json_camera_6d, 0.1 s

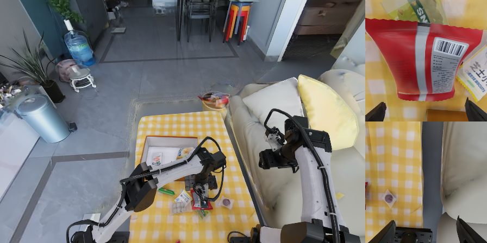R 341 166 683, -2 47 88, 100 -7 6, 70. L 81 313 809, 1 74 68, -100 5 -3, 92. Camera 859, 0 -68 -73
{"right": {"position": [0.341, 0.166, 0.683], "rotation": [-0.089, -0.879, 0.469, 0.996, -0.070, 0.058], "gripper": 0.070}, "left": {"position": [0.081, 0.313, 0.809], "rotation": [0.059, 0.675, -0.736, -0.998, 0.050, -0.034], "gripper": 0.092}}

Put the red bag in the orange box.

{"right": {"position": [0.341, 0.166, 0.683], "rotation": [-0.089, -0.879, 0.469, 0.996, -0.070, 0.058], "gripper": 0.070}, "left": {"position": [0.081, 0.325, 0.816], "rotation": [0.058, 0.672, -0.738, -0.998, 0.044, -0.038], "gripper": 0.092}}
